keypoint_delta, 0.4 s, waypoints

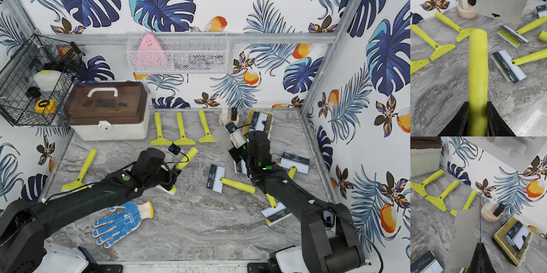R 108 688 546, -32 37 87, 81 -37 45, 1. L -102 743 439, 46 65 60, 79 0 -61, 23. Camera 883, 0 78 63, 100 0 0

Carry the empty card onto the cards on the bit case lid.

R528507591606500521604508501 L364553522444504537475504500
